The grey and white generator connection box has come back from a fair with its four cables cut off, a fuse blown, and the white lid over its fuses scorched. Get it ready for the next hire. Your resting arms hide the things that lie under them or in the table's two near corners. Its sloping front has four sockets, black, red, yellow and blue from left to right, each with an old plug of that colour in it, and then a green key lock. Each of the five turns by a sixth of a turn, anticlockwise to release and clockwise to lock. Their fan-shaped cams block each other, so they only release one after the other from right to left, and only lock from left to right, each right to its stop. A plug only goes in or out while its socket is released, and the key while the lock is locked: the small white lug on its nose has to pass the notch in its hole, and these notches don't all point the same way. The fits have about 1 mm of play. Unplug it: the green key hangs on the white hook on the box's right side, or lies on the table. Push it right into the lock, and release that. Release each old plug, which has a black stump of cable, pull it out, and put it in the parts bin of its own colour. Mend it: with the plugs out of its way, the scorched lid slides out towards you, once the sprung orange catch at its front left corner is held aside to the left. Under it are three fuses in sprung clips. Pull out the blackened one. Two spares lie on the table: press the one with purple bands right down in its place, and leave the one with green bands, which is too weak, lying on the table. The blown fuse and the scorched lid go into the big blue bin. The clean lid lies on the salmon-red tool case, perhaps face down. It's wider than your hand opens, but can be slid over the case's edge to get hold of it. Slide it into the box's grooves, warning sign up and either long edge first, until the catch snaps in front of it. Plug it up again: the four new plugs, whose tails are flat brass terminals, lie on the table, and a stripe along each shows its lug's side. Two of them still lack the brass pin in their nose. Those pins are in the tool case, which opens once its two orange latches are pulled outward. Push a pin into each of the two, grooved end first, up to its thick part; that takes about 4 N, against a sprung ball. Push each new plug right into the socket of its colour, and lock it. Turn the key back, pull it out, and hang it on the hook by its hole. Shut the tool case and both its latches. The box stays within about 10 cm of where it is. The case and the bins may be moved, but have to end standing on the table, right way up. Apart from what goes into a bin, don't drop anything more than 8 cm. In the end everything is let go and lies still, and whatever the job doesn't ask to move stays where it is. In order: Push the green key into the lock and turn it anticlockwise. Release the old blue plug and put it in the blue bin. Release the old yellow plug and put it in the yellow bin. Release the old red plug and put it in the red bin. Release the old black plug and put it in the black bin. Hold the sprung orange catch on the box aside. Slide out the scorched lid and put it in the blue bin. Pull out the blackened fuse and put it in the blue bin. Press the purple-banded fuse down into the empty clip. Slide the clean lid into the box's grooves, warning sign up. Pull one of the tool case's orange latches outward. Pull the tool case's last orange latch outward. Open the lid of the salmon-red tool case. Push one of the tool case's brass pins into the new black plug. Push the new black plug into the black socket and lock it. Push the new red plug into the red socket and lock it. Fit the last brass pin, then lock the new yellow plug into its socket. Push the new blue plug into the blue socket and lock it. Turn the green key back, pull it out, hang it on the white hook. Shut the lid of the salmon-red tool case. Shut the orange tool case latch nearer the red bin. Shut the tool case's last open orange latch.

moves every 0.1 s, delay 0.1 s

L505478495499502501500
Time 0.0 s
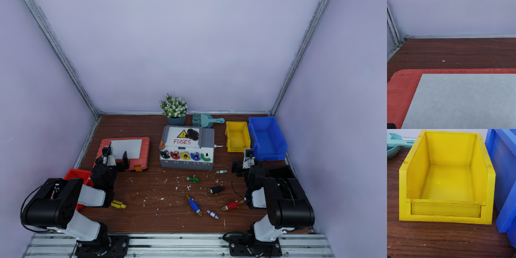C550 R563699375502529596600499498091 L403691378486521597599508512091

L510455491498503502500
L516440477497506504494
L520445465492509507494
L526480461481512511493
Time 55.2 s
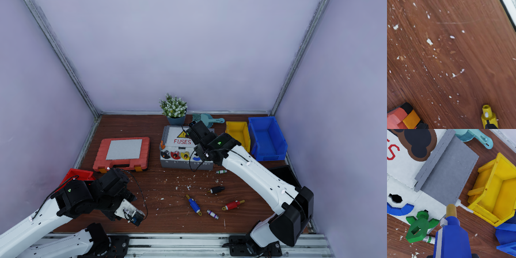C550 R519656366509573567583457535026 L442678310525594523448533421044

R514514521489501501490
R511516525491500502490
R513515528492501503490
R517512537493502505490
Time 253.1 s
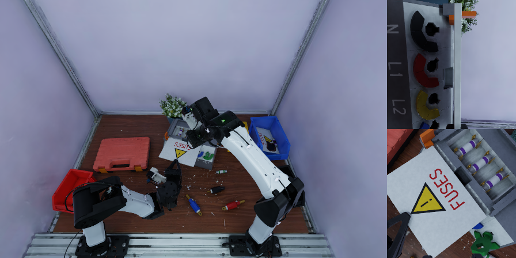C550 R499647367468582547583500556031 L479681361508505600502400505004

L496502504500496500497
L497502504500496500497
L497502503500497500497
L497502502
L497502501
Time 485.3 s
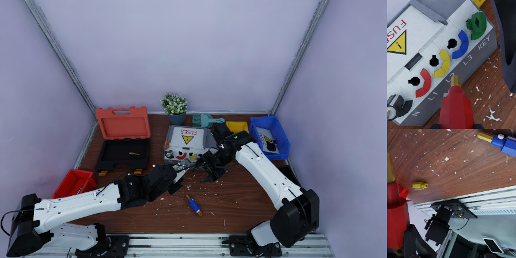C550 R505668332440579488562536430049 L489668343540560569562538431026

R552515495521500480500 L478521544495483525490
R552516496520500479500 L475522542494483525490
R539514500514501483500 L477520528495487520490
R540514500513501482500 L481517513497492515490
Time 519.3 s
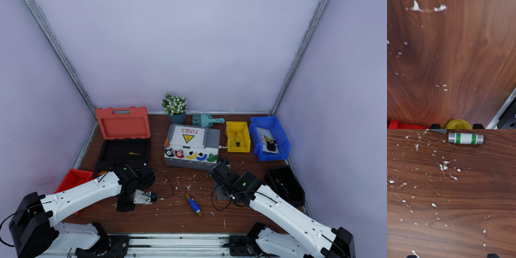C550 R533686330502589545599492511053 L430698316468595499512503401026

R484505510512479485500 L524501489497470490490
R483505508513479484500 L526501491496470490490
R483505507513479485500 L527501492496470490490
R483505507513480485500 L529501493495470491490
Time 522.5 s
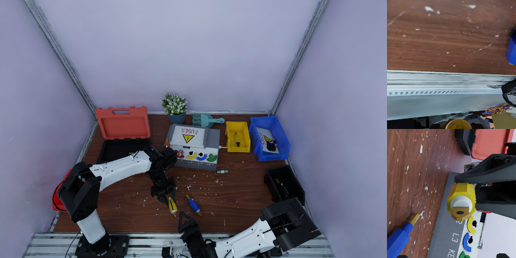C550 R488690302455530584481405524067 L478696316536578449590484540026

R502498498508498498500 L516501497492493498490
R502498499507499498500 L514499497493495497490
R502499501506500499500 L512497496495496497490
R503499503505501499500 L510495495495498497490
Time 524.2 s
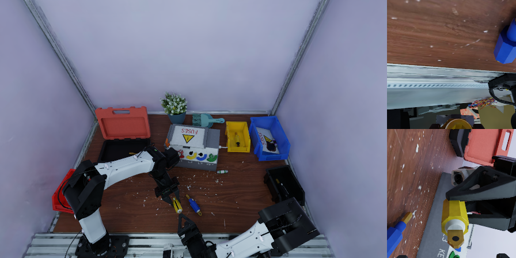C550 R488689301454525585477404516067 L483696316542573446587485547026

R495502508
R494502509500501501500
R493502508
R492503507500501501500
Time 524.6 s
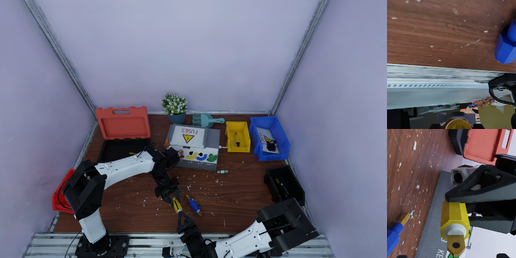C550 R488690304455524586477404515067 L483696316542573446587486547026

R492502505
R493502506
R493502507
R493502508
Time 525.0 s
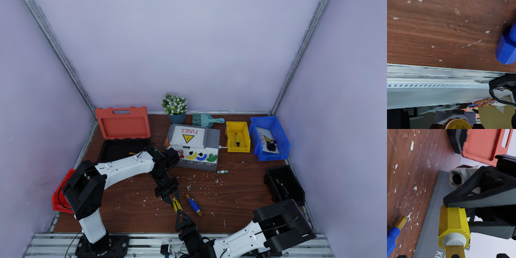C550 R487691306456523587477404514067 L482696316541573446587486547026

R492503506
R491503506497498501500
R491504506497498501500
R491504506497498501500
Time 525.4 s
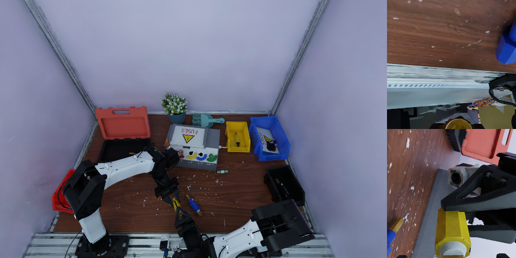C550 R486691309457522588477404514067 L482696316541573446587486547026

R491504505497498501500
R491504505497497501500
R491504506497497501500
R491504506497497501500
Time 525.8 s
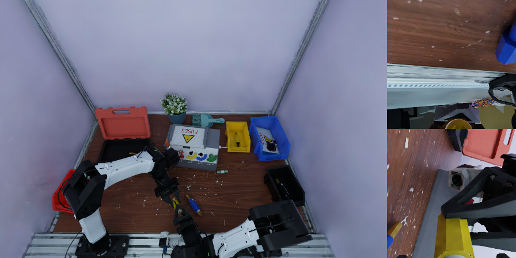C550 R485692311458523588477404514067 L482696316541573446587486547026

R490503505497497502500
R491500502497497502500
R493498500497498502500
R494498499497498502473
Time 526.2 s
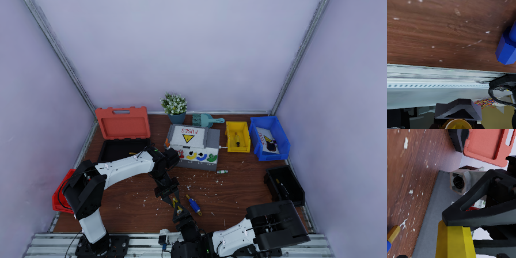C550 R484693313458523588476404514067 L482696316541573446587486547026

R494498499497498502473
R494498499497498503485
R494498499497498503500
R494498499497498503500
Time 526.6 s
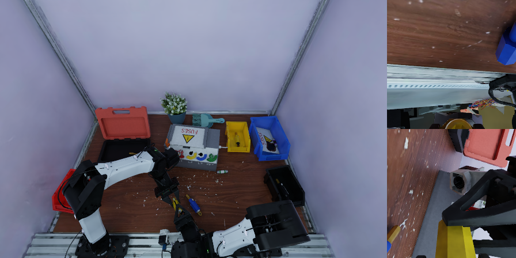C550 R484693313458523588476404514040 L482696316541574446587486547026

R494497499497498503500
R495497499498499503474
R496496499499499502474
R498497499499499501485
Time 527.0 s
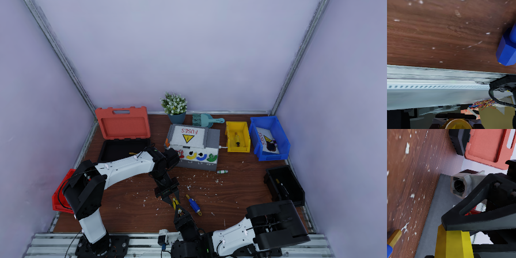C550 R483693313456524587477404515027 L482697316541574446587486547026

R498498499499499501489
R498498499499499501489
R498498499500500501489
R499498499
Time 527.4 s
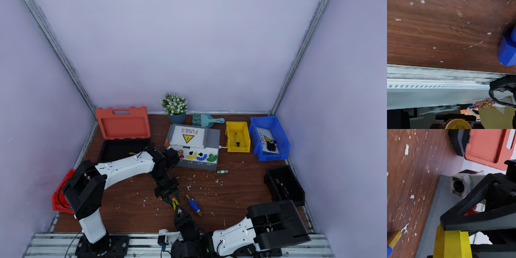C550 R483693313456525586477404516026 L482697316541574446587487547026

R499498499
R499498499
R499498500
R499498500
R499498500
R499498500
R499498500
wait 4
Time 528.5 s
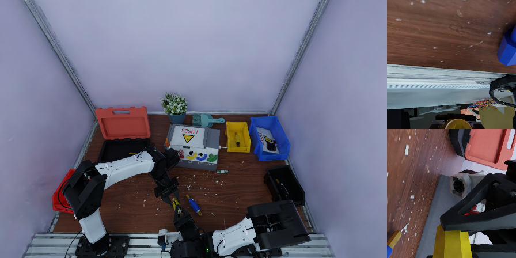C550 R483693313456525586477404516026 L482697315541574446587486547026

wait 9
L500500500
L500500499500500500490
L500500499500500500524
L500500499500500501524
L499500499500500501517
R507509502500500496490
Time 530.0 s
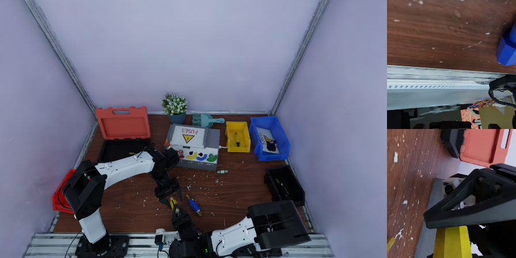C550 R480690312455523587482403516026 L482697316541574446587486547048

R509512502500499494490
R509512501500499494490
R507510500500499494490
R504507500500499496490
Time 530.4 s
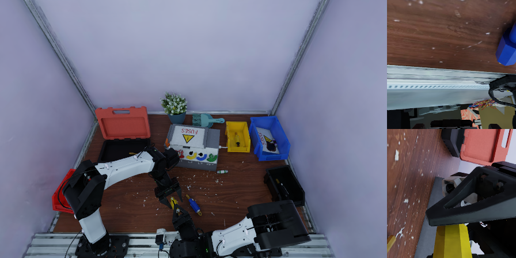C550 R482691313456523587481403516026 L482697316541574446587486547048

R502504500 L492489507
R501502500 L485478514
L483472518
L476469516503503498500
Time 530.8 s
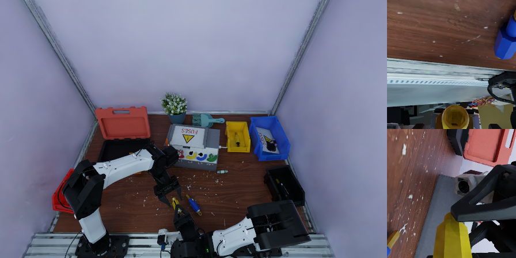C550 R483692313456524587478404516026 L481693318542574446587486548048

L471469507504507498500
L468467502506509497500
L469469507511512494500
L470475512515516491500
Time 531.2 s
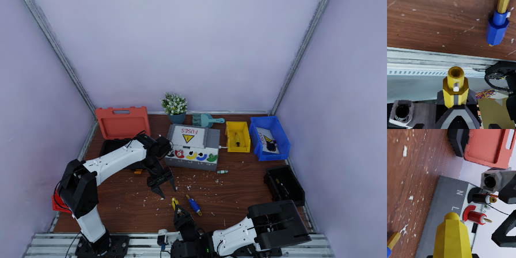C550 R482692313456525586478404516026 L475683322543574448587481545048

L473485518517518490500
L475493521518520489500
L478497523520521489500
L479499525520521489500
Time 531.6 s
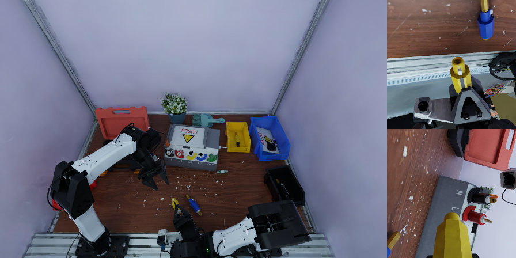C550 R482692313456525586478404516026 L468678328545576453589466530048

L481501528521522489500
L482503530520522489500
L482507530520522490495
L482509530520522490495
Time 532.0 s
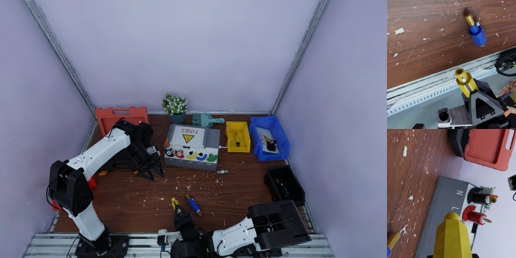C550 R482692313456525586478404516026 L464676337547579460587451507048

L480509530520522491500
L480509532521522491500
L478509532522523492500
L477510531522523493500
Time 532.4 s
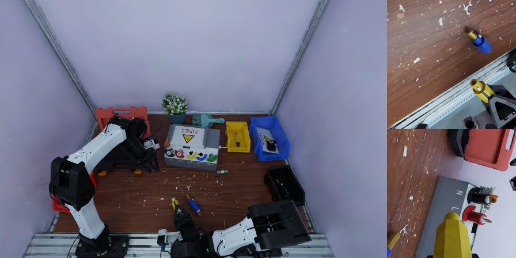C550 R482692313456525586478404516026 L459677345549580466581444484044

L476510531523524494500
L475510531523524494500
L474510531523524495500
L473510531523524495500
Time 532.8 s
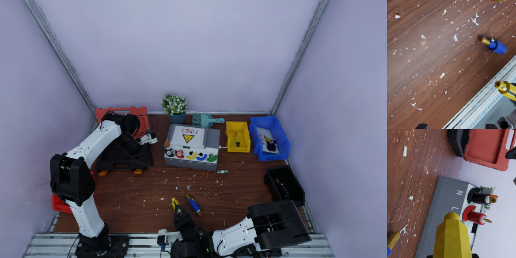C550 R482692313456525586478404516026 L452678353549583472571444458044

L472510531523524496494
L471510530523524497494
L470511530523524498500
L469511529523525498500
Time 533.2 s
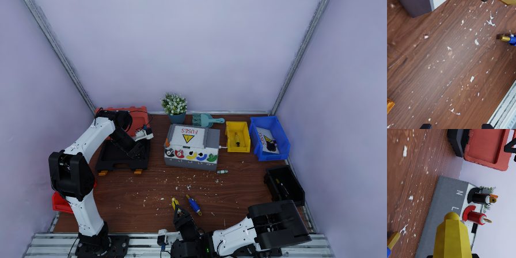C550 R482692313456525586478404516026 L444679361549585479558450436039

L467511528523525499500
L466512527522525500500
L464512524522526501500
L463512523521526502500
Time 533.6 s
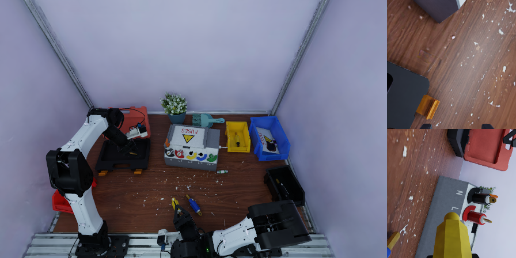C550 R482692313456525586478404516026 L435681368547587486543464417038

L462513523521527502500
L461514524521527503500
L461516524521527503500
L461517525520526503500
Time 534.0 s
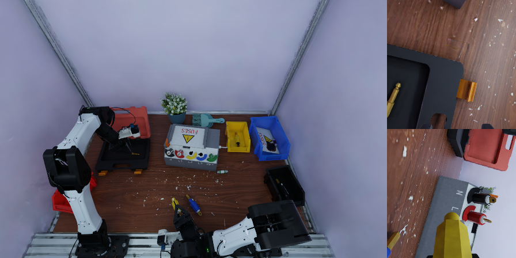C550 R482692313456525586478404516026 L424683374545589493523481405038

L461521527520526503494
L463523529519525503494
L471521523515520503500
L479522521511516503500
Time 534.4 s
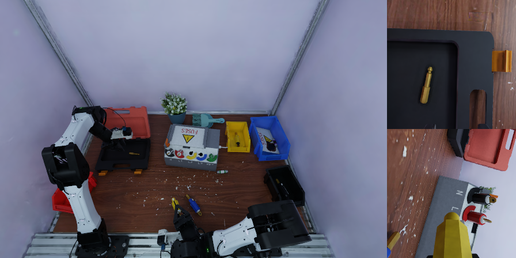C550 R482692313456525586478404516026 L414687381543590499503497400033

L485521519509512503500
L487521518507510502500
L487521516506507502500
L487519514505506502500
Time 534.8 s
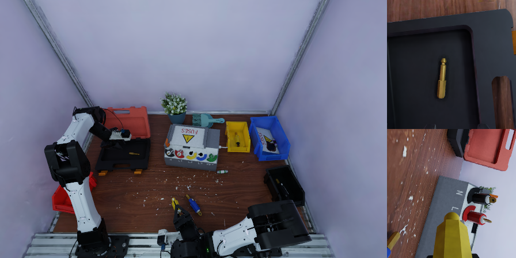C550 R482692313456525586478404516026 L411692385542591501493505400033

L487517513504505502500
L489516512503504501500
L489515511503504501500
L490515509503503501500
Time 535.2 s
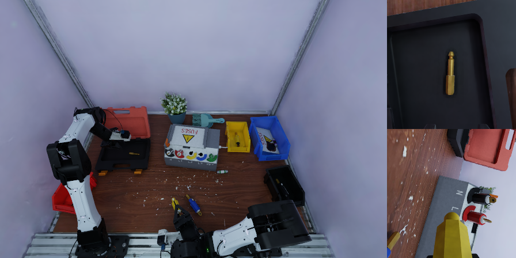C550 R482692313456525586478404516026 L409695388541591502489508401033

L490514509503503501500
L491513508502503501500
L492512506
L493511505
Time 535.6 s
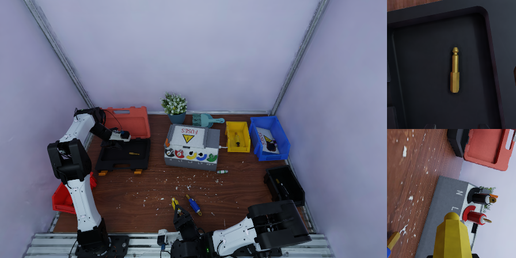C550 R482692313456525586478404516026 L408697389541591503487509401033

L493509504
L493508504
L493508504
L494508502
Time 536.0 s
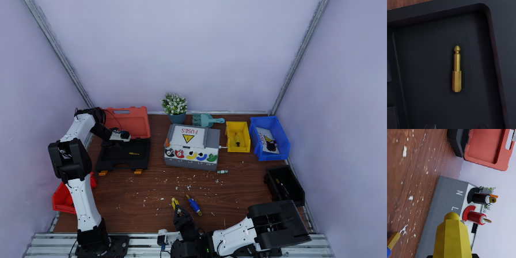C550 R482692313456525586478404516026 L407697390541591503487510401033

L496506501
L499502501
hold
hold
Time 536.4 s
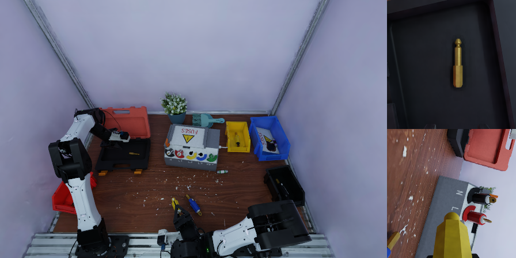C550 R482692313456525586478404516026 L406699391541591503486510402033

hold
L502503500
L503506500498500500500
L504509499497500500500
L505510499496500500500
L505509499496499500500
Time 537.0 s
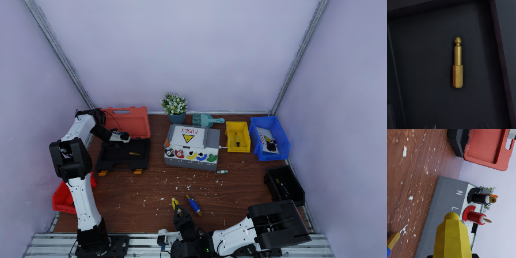C550 R482692313456525586478404516026 L406701391541591502486509401033

L506507500497499500500
L507506501497500500500
L508506501497499500500
L508507501496499500500
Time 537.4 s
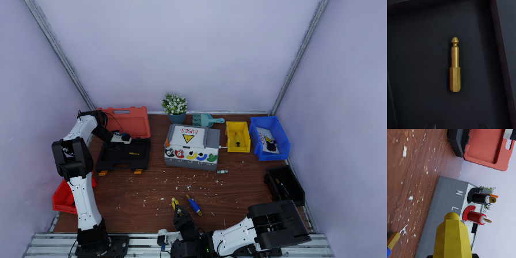C550 R482692313456525586478404516026 L407704391541591500485506401033

L507507499495499500500
L507506500496499500500
L507506498496499500500
L507506496496498500500
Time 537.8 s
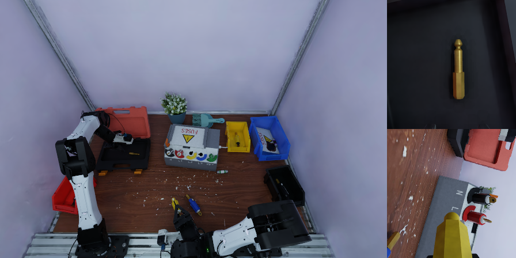C550 R482692313456525586478404516026 L408707392540591498484504401033

L508506497497498500500
L507507497497498500500
L508509496497498500500
L508510495497499500500
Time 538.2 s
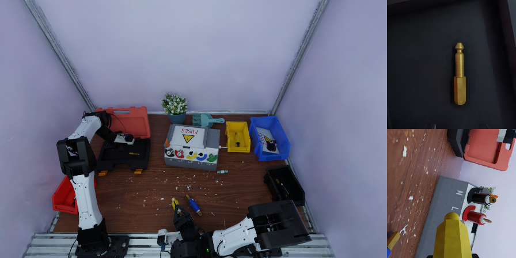C550 R482692313456525586478404516026 L409708392540592497485504401033

L508512495497499500500
L507509496
L507509497
L507510496498498500500
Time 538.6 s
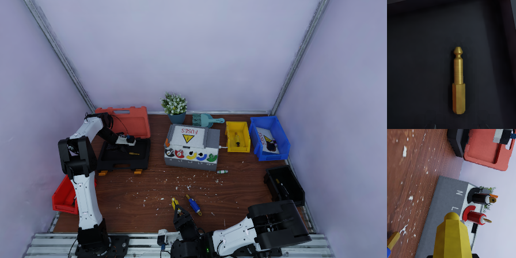C550 R482692313456525586478404516026 L410710392540592497484504401033

L508512495497498499500
L508510496497498499500
L507508498
L508509497
